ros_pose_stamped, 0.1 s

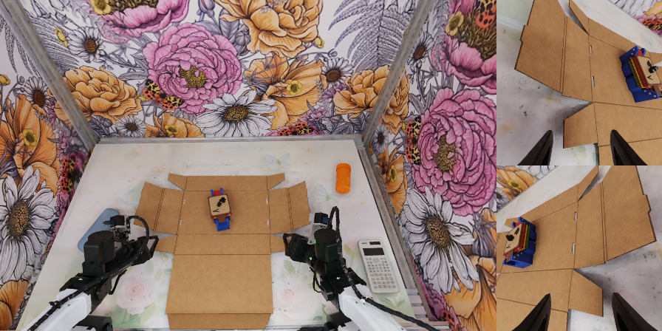R 262 -212 79, 75 35 -56, 2 -86 -51, 59. L 264 232 74, 74 -34 -58, -3 -87 48, 54. Camera -119 -69 897, 63 -1 -77, -2 -100 0
right_pose: {position: {x: 0.2622, y: -0.2121, z: 0.0794}, orientation: {x: -0.878, y: 0.098, z: -0.399, w: 0.246}}
right_gripper: {position: 0.0592}
left_pose: {position: {x: 0.2641, y: 0.2323, z: 0.0741}, orientation: {x: 0.884, y: 0.089, z: 0.394, w: 0.234}}
left_gripper: {position: 0.0538}

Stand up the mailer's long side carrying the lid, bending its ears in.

right_pose: {position: {x: 0.2609, y: -0.2146, z: 0.0570}, orientation: {x: -0.893, y: 0.105, z: -0.372, w: 0.230}}
right_gripper: {position: 0.0581}
left_pose: {position: {x: 0.2670, y: 0.2321, z: 0.0564}, orientation: {x: 0.895, y: 0.093, z: 0.373, w: 0.227}}
left_gripper: {position: 0.0540}
